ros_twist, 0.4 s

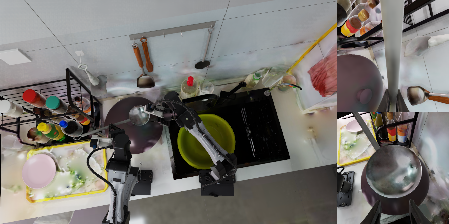R 280 112 293, 7 78 -63, 99 -13 -5, 41. L 219 297 337, 78 46 -43, 56 -19 81, 11. Camera -4 11 1423, 26 2 -97, 0 -100 -2

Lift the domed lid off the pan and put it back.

right_twist: {linear: {x: 0.003, y: 0.080, z: -0.062}, angular: {x: -0.26, y: 0.09, z: -0.32}}
right_gripper: {position: 0.063}
left_twist: {linear: {x: -0.049, y: 0.084, z: 0.057}, angular: {x: 0.35, y: 0.03, z: 0.27}}
left_gripper: {position: 0.000}
